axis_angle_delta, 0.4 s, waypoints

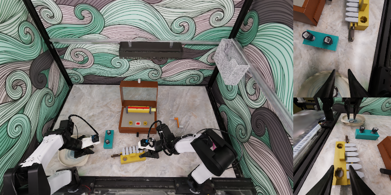R 151 -27 65, -15 87 -48, 99 17 0, 34. L 163 244 72, 13 -49 -86, -97 -26 0, 31. Camera -172 -52 900, 66 0 -75, 0 -100 1

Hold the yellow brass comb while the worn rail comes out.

right position: -0.4 2.0 -1.0; rotation: 0.48 0.14 0.87 0.6
left position: -0.4 -6.8 -0.8; rotation: 0.90 0.24 -0.37 4.3; gripper: 3.0
